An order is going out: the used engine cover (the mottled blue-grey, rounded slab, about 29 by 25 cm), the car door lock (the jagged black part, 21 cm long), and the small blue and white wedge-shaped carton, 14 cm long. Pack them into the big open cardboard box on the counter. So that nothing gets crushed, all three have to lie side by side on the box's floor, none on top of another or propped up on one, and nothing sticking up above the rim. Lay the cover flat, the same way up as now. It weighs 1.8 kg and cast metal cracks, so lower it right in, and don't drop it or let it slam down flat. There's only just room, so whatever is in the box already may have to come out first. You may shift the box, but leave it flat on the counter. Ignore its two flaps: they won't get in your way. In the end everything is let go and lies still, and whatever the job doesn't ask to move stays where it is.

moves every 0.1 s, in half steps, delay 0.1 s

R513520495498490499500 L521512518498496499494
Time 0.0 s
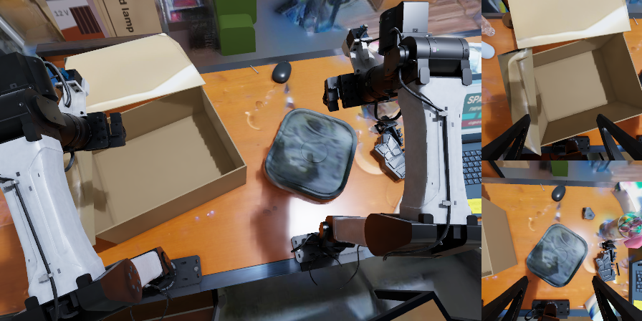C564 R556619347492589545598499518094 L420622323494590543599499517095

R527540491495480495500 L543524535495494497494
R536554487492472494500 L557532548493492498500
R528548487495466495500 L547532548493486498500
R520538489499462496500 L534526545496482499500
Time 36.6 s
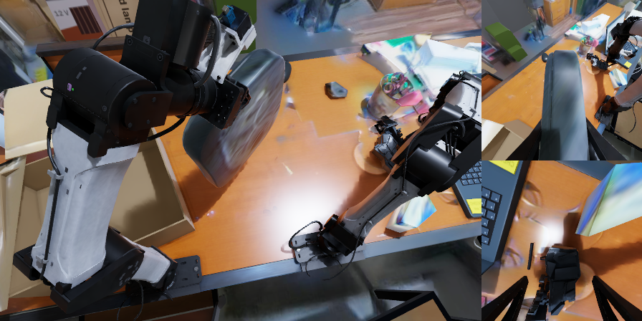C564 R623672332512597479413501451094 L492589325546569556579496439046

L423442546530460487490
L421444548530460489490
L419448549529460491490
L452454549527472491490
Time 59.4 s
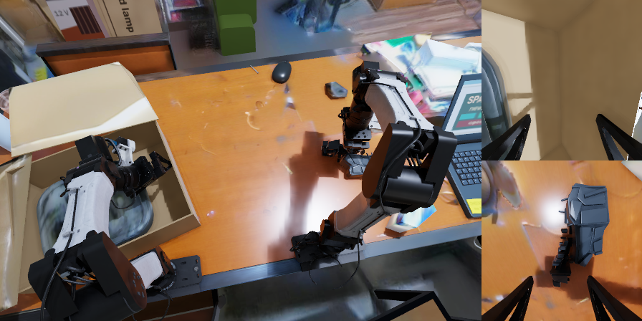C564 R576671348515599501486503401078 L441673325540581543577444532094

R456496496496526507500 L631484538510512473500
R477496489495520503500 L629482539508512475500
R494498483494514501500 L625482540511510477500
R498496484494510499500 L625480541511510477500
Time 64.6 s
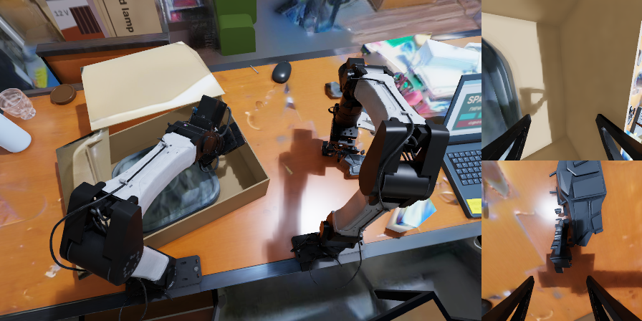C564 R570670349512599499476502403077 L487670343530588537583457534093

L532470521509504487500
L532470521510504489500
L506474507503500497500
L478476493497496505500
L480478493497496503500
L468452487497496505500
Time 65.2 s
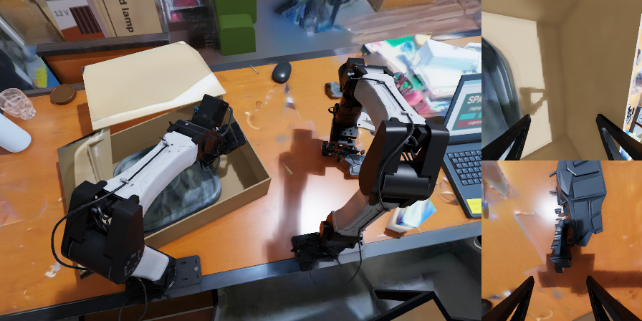C564 R570670349512599499476502403077 L486670342530588536583457535094

L459428483497496505500
L455408482
L454402478
L447408470495500503500
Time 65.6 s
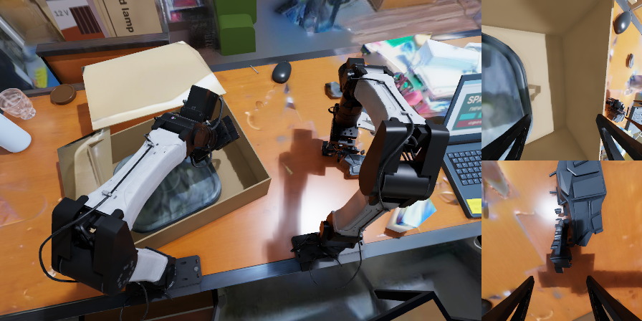C564 R570670349512599499476502403077 L481657342529587539583456536094

L441416461491502504500
L438424455489502505500
L437430452491504504500
L434434448491504504500
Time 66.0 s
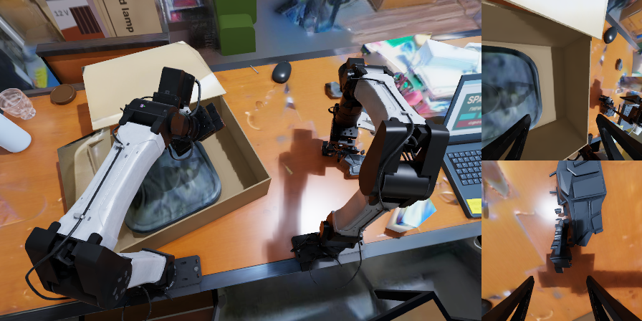C564 R570670349512599499476502403077 L471644339529587539582457537094

L429436445491504504500
L452456456493506504500
L477478466492506502500
L498496474490506502500
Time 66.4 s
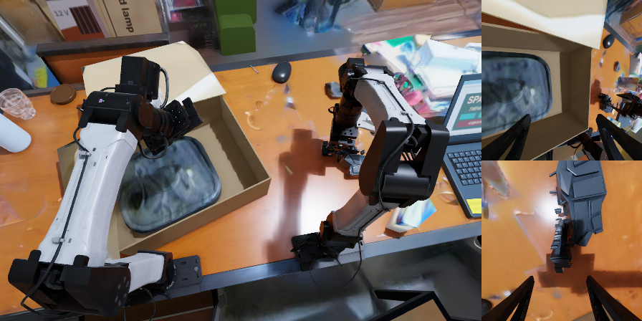C564 R570670349512599499476502403077 L461636335527588539582458538094

L502498483492504502500
L502496489
L501494494
L501496498
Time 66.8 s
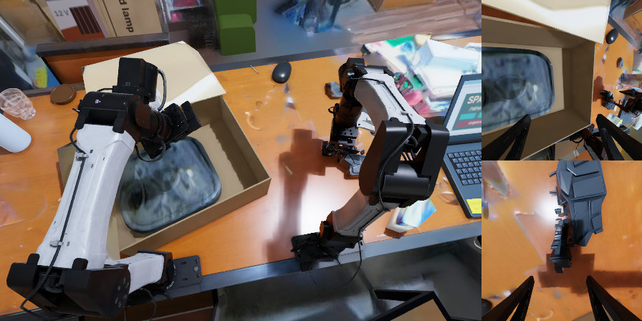C564 R570670349512599499476502403077 L461635333528589537583459537094

hold
hold
L500504500
hold
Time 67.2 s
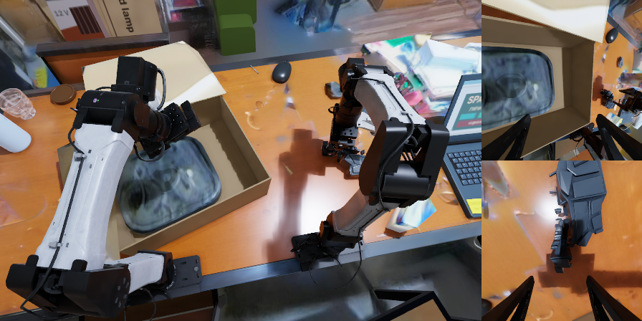C564 R570670349512599499476502403077 L462635332528589536583459537094

hold
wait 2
R501530498498502500500 L491498496505506503500
R505560495 L481494490507512504500
R505584497 L473492484510518508500
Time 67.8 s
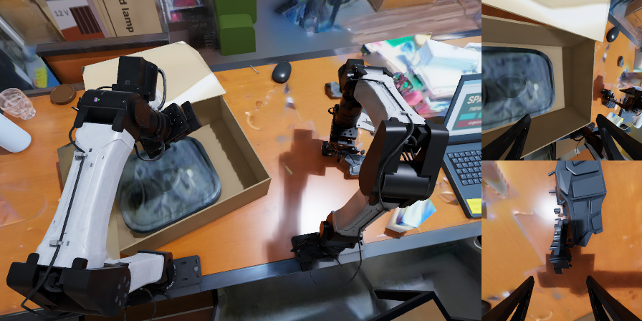C564 R570674347512599498476501403077 L461635332528589535585460535094

R506586507502502500486 L458486471515528511500
R507586519504500499486 L447482459520538514500
R506558523506500499486 L452486456518538514500
R506530523506500499493 L466492461515534511500
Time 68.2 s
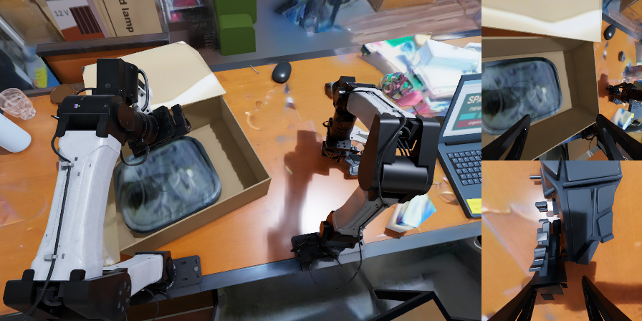C564 R570686345512599495476498403061 L453632329526588540591463521094

R505506521506500499460 L472496462513536511500
R505498513504502499460 L466496463513538511500
R504496509502502500460 L466496463513536511500
R506494509502502500460 L473494463514536509500
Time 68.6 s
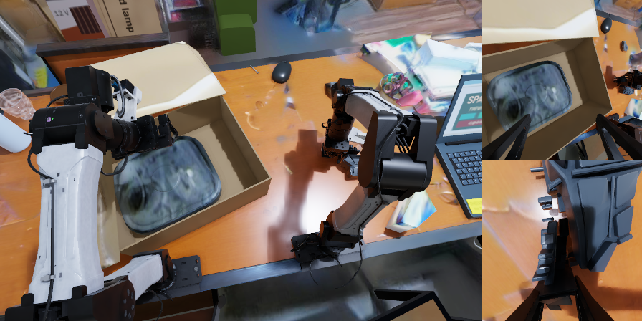C564 R570687347512599497475500403041 L446630326526587542595469505094

R500466508502496500460 L475492463514538509500
R494436508502490500490 L472490460517540510500
R491418506502488500490 L475490463517538510500
R483402504504480499490 L479488464516538508500
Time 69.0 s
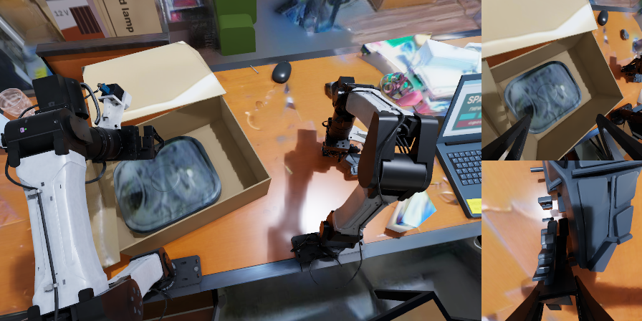C564 R569682348512599498477501403041 L439629321527586544596475489094

R472402496500474498490 L482484467516538508500
R469412489498472499490 L485484471516534506500
R470430487496470499490 L490482476516532506500
R474444486496468499490 L492486477515530504500
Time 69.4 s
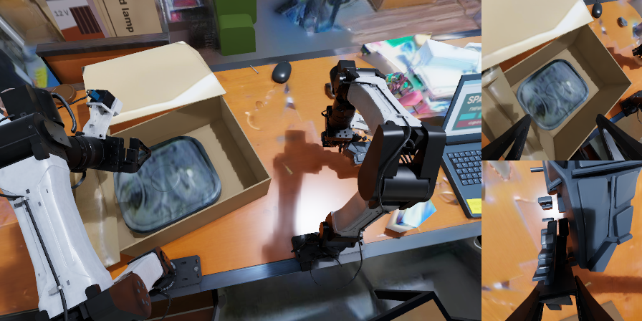C564 R564669348512599501489502401041 L434628317528585545595482475094

R466448486498460499490 L486486477520532505500
R454444491500452498490 L477484475527534508500
R445438493501446498490 L480486478527532510500
R443436493504446499490 L490486484527532510500
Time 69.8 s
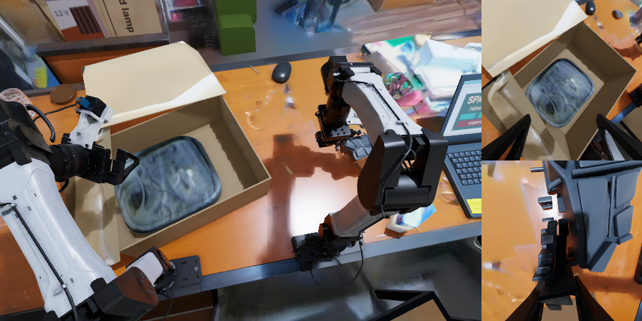C564 R557663346512599501511500401041 L428626313528582549592490463094

R445438493502446500490 L499486488527530510500
R446438490501446498490 L499486486527526508500
R444440491501446498490 L497486486529522509500
R444442491501444498490 L499488486531522509500
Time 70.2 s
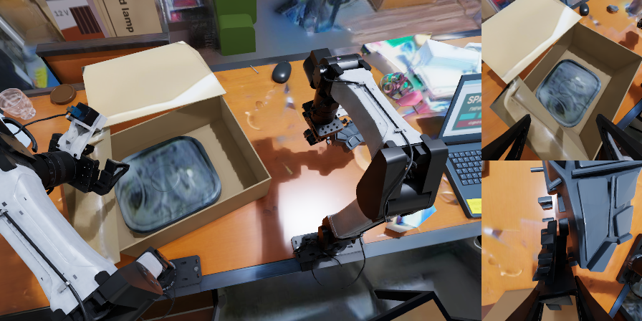C564 R547656344511599505538500408041 L424625312528579555588502452094

R446446489504446499490 L503488485533522510500
R444448489504446499490 L501488487533522510500
R441454488504446499490 L508490492526518506500
R440456490504444501490 L516494496516512500500
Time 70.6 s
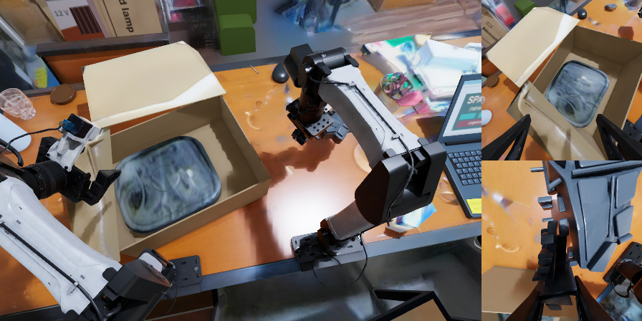C564 R537650342509599507562500422041 L421624310526574562583516446094

R440462490504446501490 L520496499511508495500
R440466492504446501490 L520496497508504492500
R438470492504446501490 L518498498506502492500
R436476493504444501490 L518498498506500490500
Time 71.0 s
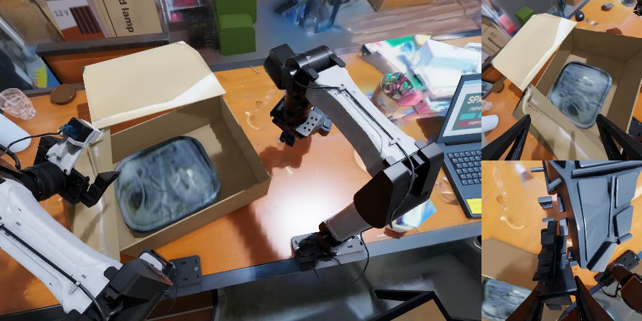C564 R527646339507599510581500442041 L422623310527572563580519444094

R435482493504444499490 L514498497504500493500
R433488494502444500490 L508498498502500493500
R431492496502446500490
R429492497502446501490
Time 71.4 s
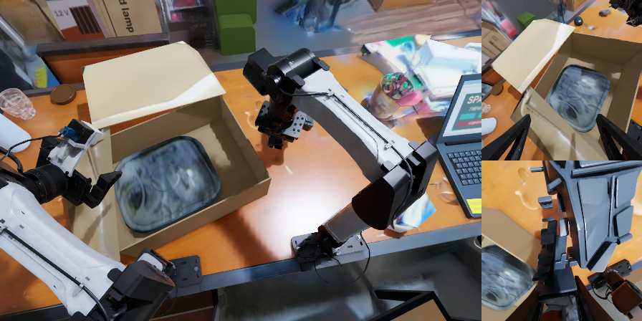C564 R518645336504599511594499467041 L423623309529570565581518444094

R427492497505446503490
R425490496505444503490
R423492498505444505490
R420492501505444505490
